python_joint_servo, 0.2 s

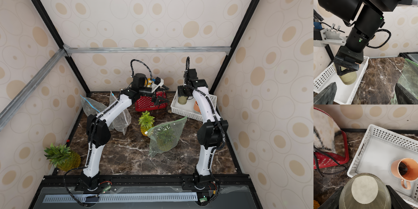R joints 8 113 120 -61 3 5, 497 -252 248, 57 3 -82, 3 -100 -2, 66. L joints -32 127 123 -16 59 20, 417 -123 315, -4 -98 -18, -100 5 -6, 92. Camera -128 -53 883, 64 -1 -77, -1 -100 1
right.servo_j([0.144, 1.978, 2.096, -1.065, 0.058, 0.087])
right.gripper.move(0.066)
left.servo_j([-0.556, 2.225, 2.146, -0.271, 1.026, 0.350])
left.gripper.move(0.092)

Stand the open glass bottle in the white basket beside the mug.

right.servo_j([0.112, 2.141, 2.113, -0.885, 0.242, 0.301])
right.gripper.move(0.045)
left.servo_j([-0.561, 2.211, 2.142, -0.277, 1.047, 0.368])
left.gripper.move(0.093)
